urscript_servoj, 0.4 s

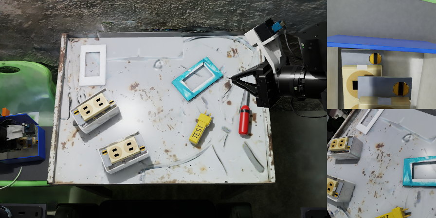R joints 31 79 55 -19 -30 11, 280 -132 844, 27 76 -58, 63 -60 -49, 0. L joints 33 171 78 -5 12 113, 263 532 336, -1 -25 -97, -98 -18 6, 39. Camera -1 -8 1504, 31 4 -95, 1 -100 -3
servoj([0.5468, 1.3717, 0.9595, -0.3386, -0.5320, 0.2002]) # right
rq_move(255) # right
servoj([0.5815, 2.9868, 1.3615, -0.0959, 0.2070, 1.9684]) # left
rq_move(151) # left

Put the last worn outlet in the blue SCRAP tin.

servoj([0.5799, 3.0269, 1.3739, -0.1271, 0.1956, 1.9648]) # left
rq_move(178) # left
